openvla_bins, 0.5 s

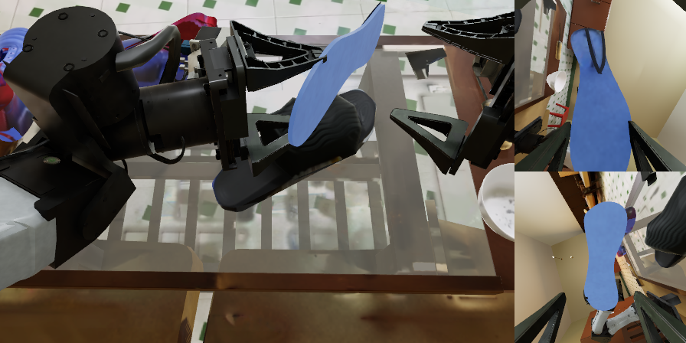R 153 -90 363, -84 -40 36, -4 71 70, 92. L 46 -71 344, 97 -19 12, -3 -63 -77, 76. Camera 539, -1 -41 -91

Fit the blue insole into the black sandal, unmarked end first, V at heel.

107 116 140 124 123 128 255 128 128 128 128 128 128 100
